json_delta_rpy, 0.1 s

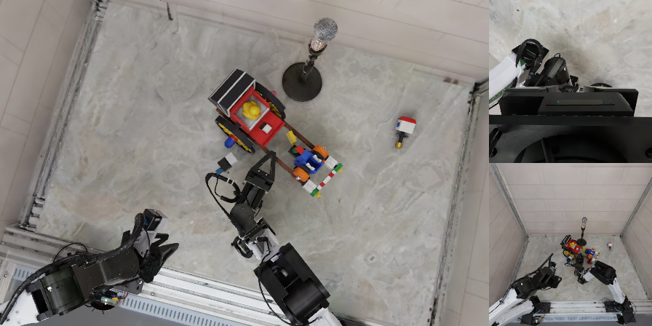R 402 -46 113, 97 -23 1, 1 0 -100, 29. L 138 134 227, 43 -54 -72, 37 84 -40, 30. Camera 236 -15 1139, 13 3 -99, 24 -97 0

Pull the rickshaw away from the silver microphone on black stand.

{"right": {"grip": 0.31}}
